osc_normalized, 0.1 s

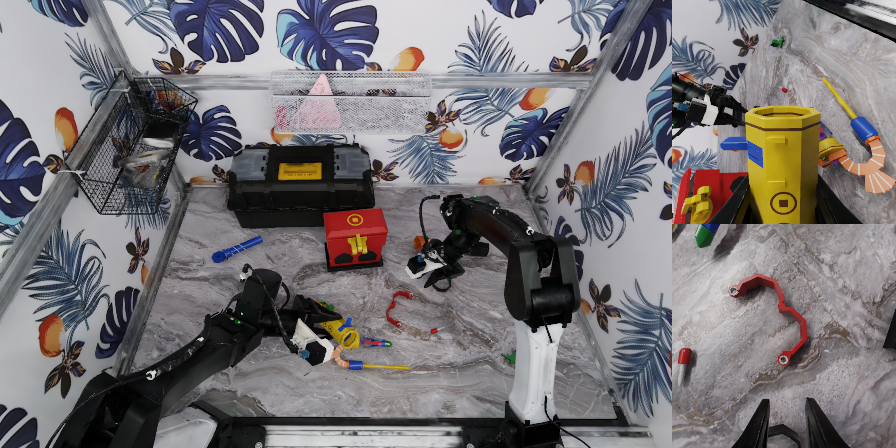R 366 -166 68, -20 44 -88, 88 47 3, 28. L 207 67 145, 14 -89 -44, -59 28 -76, 41. Camera -122 54 900, 63 1 -78, 1 -100 0

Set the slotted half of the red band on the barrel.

[0.000, 0.000, 0.000, 0.000, 0.000, 0.000, 0.41, 0.000, 0.000, 0.000, 0.000, 0.000, 0.000, 1.00]
